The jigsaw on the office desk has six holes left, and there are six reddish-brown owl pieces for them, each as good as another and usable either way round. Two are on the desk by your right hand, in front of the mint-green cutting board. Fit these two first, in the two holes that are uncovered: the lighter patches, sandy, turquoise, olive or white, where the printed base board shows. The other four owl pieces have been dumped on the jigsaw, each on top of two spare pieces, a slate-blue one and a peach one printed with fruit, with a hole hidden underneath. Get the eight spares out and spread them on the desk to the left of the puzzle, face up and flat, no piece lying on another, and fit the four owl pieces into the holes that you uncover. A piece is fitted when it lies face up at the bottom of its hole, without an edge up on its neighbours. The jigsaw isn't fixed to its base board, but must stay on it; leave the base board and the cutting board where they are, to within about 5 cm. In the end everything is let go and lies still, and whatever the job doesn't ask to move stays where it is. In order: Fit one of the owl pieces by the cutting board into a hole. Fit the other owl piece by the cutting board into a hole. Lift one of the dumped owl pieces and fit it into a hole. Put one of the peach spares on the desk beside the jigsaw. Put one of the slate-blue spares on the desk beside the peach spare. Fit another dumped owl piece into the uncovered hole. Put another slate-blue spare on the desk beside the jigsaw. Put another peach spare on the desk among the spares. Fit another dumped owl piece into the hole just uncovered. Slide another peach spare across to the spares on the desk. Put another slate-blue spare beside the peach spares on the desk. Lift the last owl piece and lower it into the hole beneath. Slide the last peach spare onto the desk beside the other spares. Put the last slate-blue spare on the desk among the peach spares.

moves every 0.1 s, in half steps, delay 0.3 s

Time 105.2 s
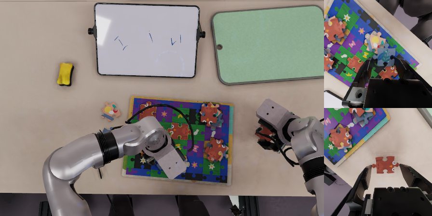C576 R568707288475595519564502577067e575645239 L497709268514596478418499442053e453650261

L428504493
L430504495
L430506493498502500500
L424506494
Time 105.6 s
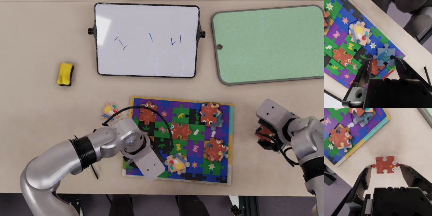C576 R568707288475595519564502577067e575645239 L484709267515596477419499441053e443649256

L428506495
L436506496498500500500
L446508496
L450508497
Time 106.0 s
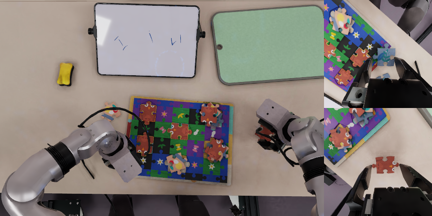C576 R568707288475595519564502577067e575645239 L471710266515596477419498441053e436648250

L458506498
L466504498
L472504499498498502500
L480504498
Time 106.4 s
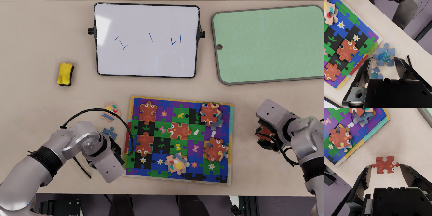C576 R568707288475595519564502577067e575645239 L462711265515596476419498441053e432648247

L488510498
L492514499
L494518499
L498516500
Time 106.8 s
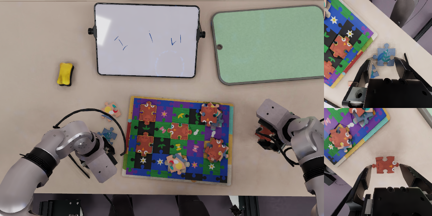C576 R568707288475595519564502577067e575645239 L458711265515596476419498442053e431649246

L496514499
L496508499
L496504499
hold
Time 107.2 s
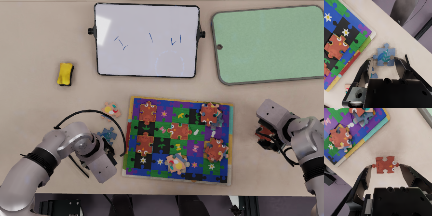C576 R568707288475595519564502577067e575645239 L458714265515596475419497442053e432650246

hold
hold
hold
hold
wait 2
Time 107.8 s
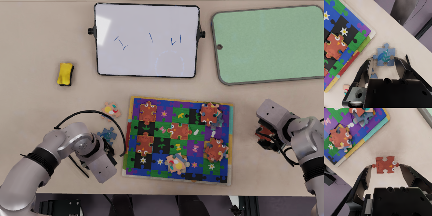C576 R568707288475595519564502577067e575645239 L458715265514596475419497441053e432650246

L500500500500498500514
L500500500500500500510
L500500500500500500506
hold
hold
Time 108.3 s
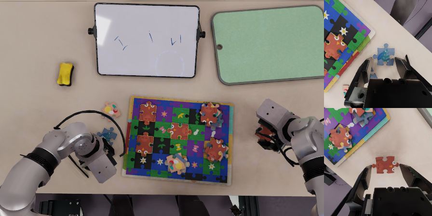C576 R568707288475595519564502577067e575645239 L458715265514596475419497441059e432650246

hold
L500484500
L500466500
L524456500500484498505
L549456501499468496505
L565458498497456495500
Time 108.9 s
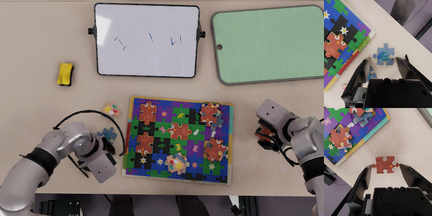C576 R568707288475595519564502577067e575645239 L457713265515596475420497440062e431649246

L565460498495454495500
L565472498497454495500
L565482500497454495500
L565494500499454496500
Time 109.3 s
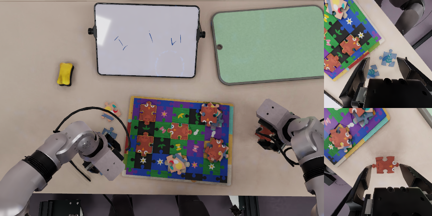C576 R568707288475595519564502577067e575645239 L465706265520595477432497427066e431646245

L565500500499454496500
L563504499499452496500
L563504501499454496500
L563506501501454496500
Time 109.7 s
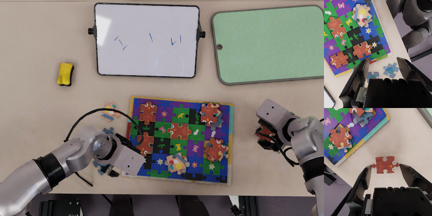C576 R568707288475595519564502577067e575645239 L477704264529594482455497411066e432644246

L561506501501454496500
L561508499501452496500
L561508499501452496500e533544529
L557506498501456496500e536548527
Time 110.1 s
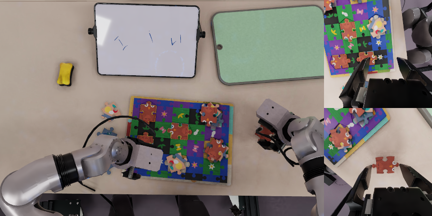C576 R568707288475595519564502577067e575645239 L489706264536593490482497402066e437646251

L548502503503462496500
L539498509505470497500
L531502506503476496500
L526504505503480496500
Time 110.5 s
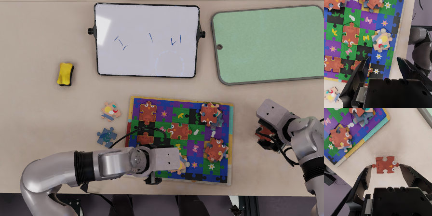C576 R568707288475595519564502577067e575645239 L500708263539592500509496400066e443653256

L522504504503484496500
L522502504503488496500
L522500504503488496500
L520502504503488496500
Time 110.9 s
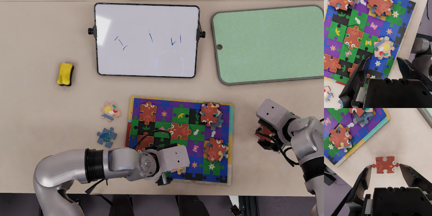C576 R568707288475595519564502577067e575645239 L506710263539592506523497403066e447657258

L520502502503488496500
L516500503502492498500
L510498502e506514499
L504498501e502512498
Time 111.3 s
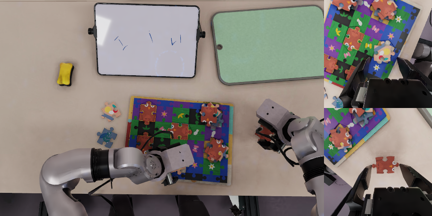C576 R568707288475595519564502577067e575645239 L509711264539591510531497405066e449660259

L504494503
L505492505
L506494503
L504496503
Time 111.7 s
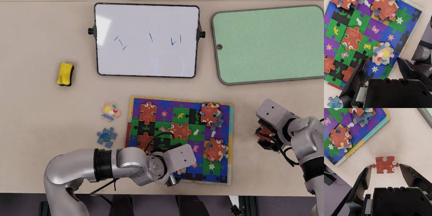C576 R568707288475595519564502577067e575645239 L510711263539592511534497406066e450662259

L504496503
L502498502
hold
hold
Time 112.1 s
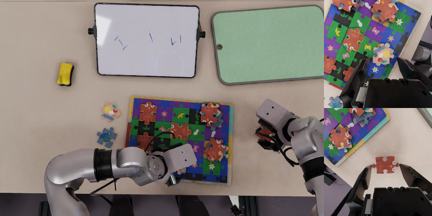C576 R568707288475595519564502577067e575645239 L510711264539591511534497406066e450662259

hold
hold
hold
L502504500500504500500
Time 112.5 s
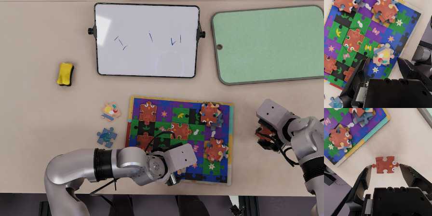C576 R568707288475595519564502577067e575645239 L510711264539591512534497406066e450662259

L502508500502508500500
L502512500502508500500
L500516500
L498516498
L498514498
L498510500
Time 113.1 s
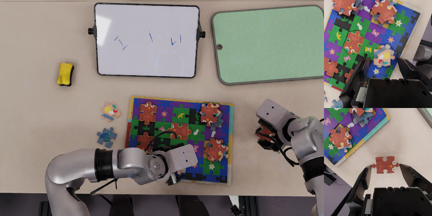C576 R568707288475595519564502577067e575645239 L511711264540591512530499405066e450662259

L498510498
L498508498
L498508498
L498506500
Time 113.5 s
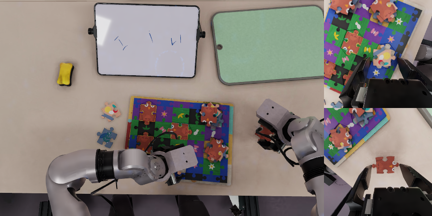C576 R568707288475595519564502577067e575645239 L511713264540591512529500404066e451663259

L498506498
L498504498
hold
hold
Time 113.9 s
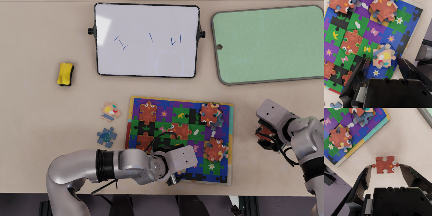C576 R568707288475595519564502577067e575645239 L511713264540591512530499404066e451663259

hold
L500500500500502500494
L500500500500502500494
L500500502500502500487
L500500500500500500487
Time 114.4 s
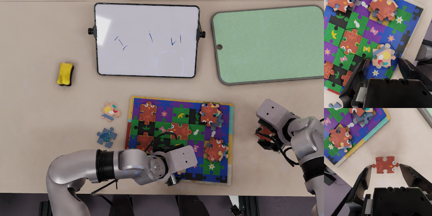C576 R568707288475595519564502577067e575645239 L511714264540591511530499405066e451663259

L500500500500500500487
L498500500500500500487
L498500500500500500494
L498500500500500500494
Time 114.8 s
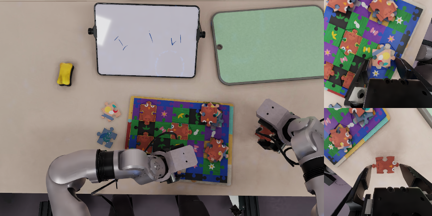C576 R568707288475595519564502577067e575645239 L511714264540591511529499404056e450663259

L500500500500500500494
L500500500500500500504
hold
hold
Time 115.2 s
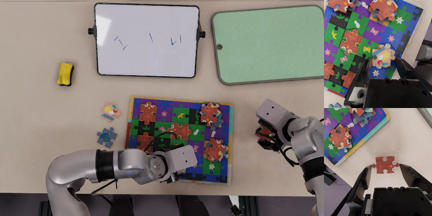C576 R568707288475595519564502577067e575645239 L511714264540591511529499404055e450663258

L500486498
L500470498
L472466507
L446472516500496498500
L427478523
L455484514
L452492516502498498500
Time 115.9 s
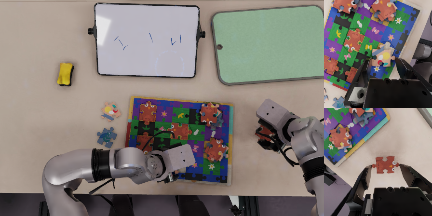C576 R568707288475595519564502577067e575645239 L507710265539591511530498405056e448661258

L444498516
L424498527504494499500
L454496518
L454498518503498496500e472496466
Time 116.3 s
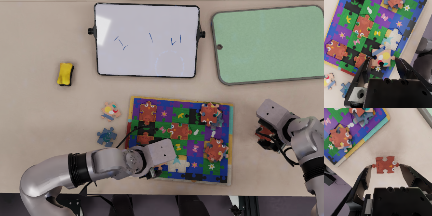C576 R568707288475595519564502577067e575645239 L496709267539592511533497406056e439657253

L446500518500498498500
L423498531504494499500
L450494527506496499500
L447500523
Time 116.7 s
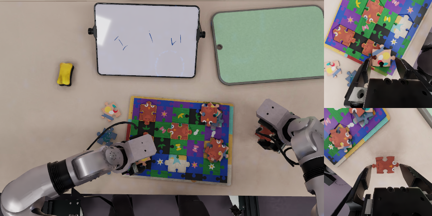C576 R568707288475595519564502577067e575645239 L485709269539591511535496406056e432655246

L439502521500498498500
L416502527502494500500
L443500522
L443502522504496501500
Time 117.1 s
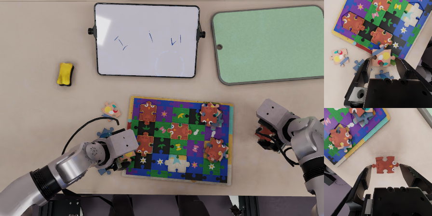C576 R568707288475595519564502577067e575645239 L475709272539591512537497407056e428653240

L435504523502494498500
L414504527502492500500
L439500521
L443502520
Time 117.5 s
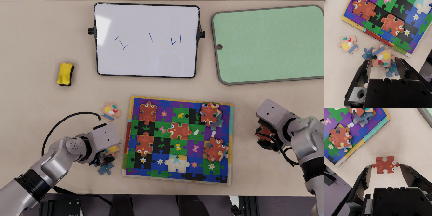C576 R568707288475595519564502577067e575645239 L465710275540591513539496408056e425651236

L444504516502496500500
L440504517502494502500
L450502515
L459502513
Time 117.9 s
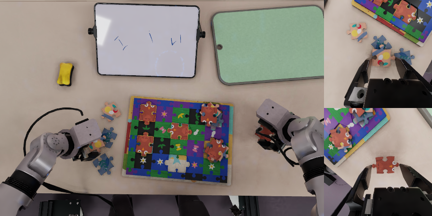C576 R568707288475595519564502577067e575645239 L454711278540591514541496409056e425651234

L466502510502496500500
L472502509
L480506507
L487512504
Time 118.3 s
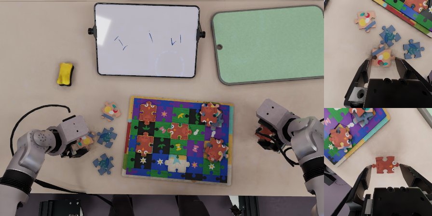C576 R568707288475595519564502577067e575645239 L447712281539591515543496410056e425652234

L491514502
L493514503
L491512502
L491508502
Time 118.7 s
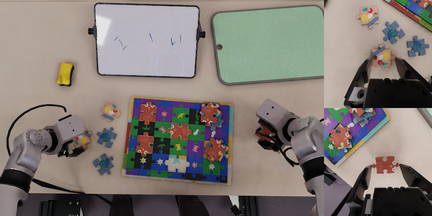C576 R568707288475595519564502577067e575645239 L445713281540591515543496410056e425653234

L491502504
L491500504
L491498502
L493498503
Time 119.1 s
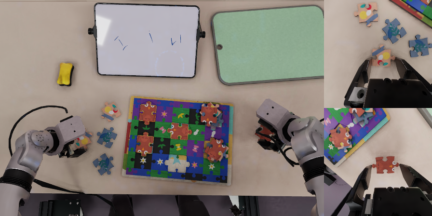C576 R568707288475595519564502577067e575645239 L445715281540591515543496410056e425654235

L493498503
L493498503
L494498501
hold
hold
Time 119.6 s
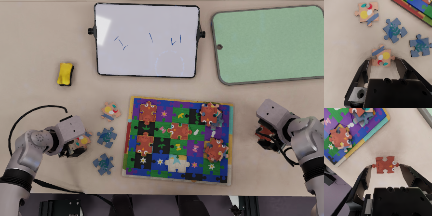C576 R568707288475595519564502577067e575645239 L445715281539591515544496410056e425654235

hold
hold
R525484498500516500500 L500500500500500500514
R547470499500532500500 L500500500500500500510
R565476500502544502500 L500484500500500500506
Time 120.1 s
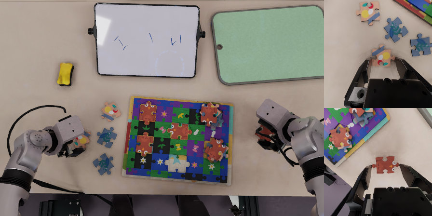C576 R568707288475595519564502577067e575645239 L444715281539591516544497410056e425653235

R567492500502546502500 L500468500
R561502499502542502500 L531460500500496498494
R555504500500538500500 L564464498501494496494
R547506501500534500500 L586470496501490494492
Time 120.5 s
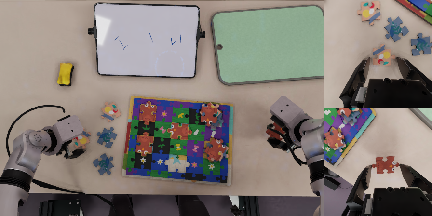C576 R576704288479595523576501565067e576644238 L443714281538591517545497411065e425653234

R533504500500522500500 L560480497501492496495
R535506498500524500500 L560490495501492496500
R539512499500526500500 L570496497501490496500
R545514498500532502500 L586498496501492496500
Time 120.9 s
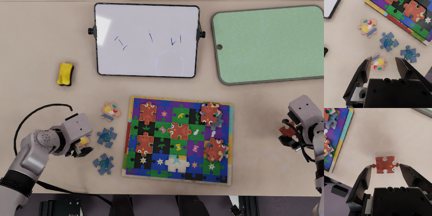C576 R584705288484595527588501547067e576645239 L452708281538590518548498412058e425650234

R533508498500522500500 L589498494501492496500
R517502497502512500500 L587498494501490496500
R505500497 L587498494501490494500
L587496494501490496500
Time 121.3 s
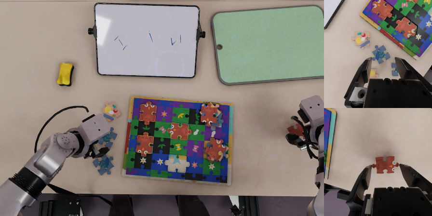C576 R591707288489595529594501534067e575647240 L464708281538590522553498415056e426651236

L587496494503490496500
L585496491503490496500e534542539
L583496491503490496500e540546538
L585494491503490496500
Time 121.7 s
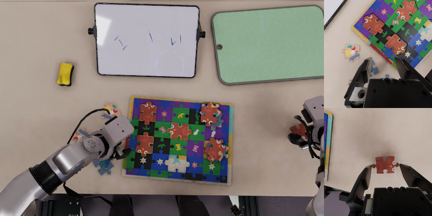C576 R592707288489595530595501531067e575648241 L478708281538589525559498419056e430655243

L580494495503490496500
L578496494501488496500
L582496495503488496500
L583498493501490496500
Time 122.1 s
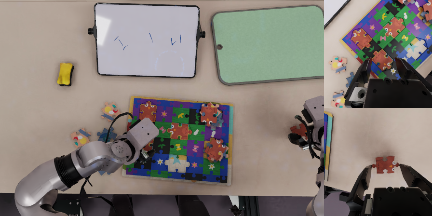C576 R592707288489595531595501531067e575648241 L493708279538588529564498423056e437663250

L583500493503490496500
L580500495502488498500e576536518
L580498495503490496500e579538511
L580498497503488496500
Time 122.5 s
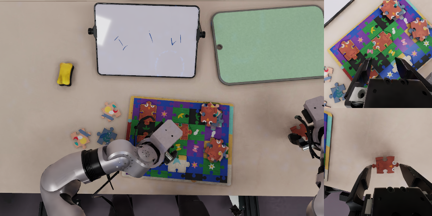C576 R592707288489595530595501531067e575648240 L508708279538586533569498428056e447668255

L577496500504488499500
L575498500504490499500
L551498501504494499500e557520490
L541500499504494499500e548524484
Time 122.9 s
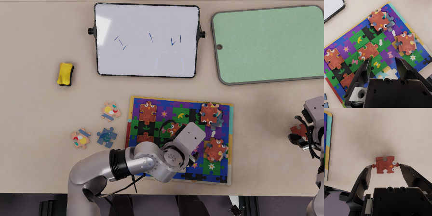C576 R592707288489595530595501531067e575648240 L522709278536586536574497433056e460673257

L541496499505496497500
L540492501506496499500
L535494498
L533494496e535510486
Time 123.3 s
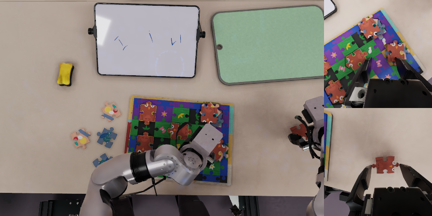C576 R592707288489595530595501531067e575648240 L531710278535585539577497437056e471677256

L529496495504500499500e532514483
L527494495
L520492500
L525494495503502496500
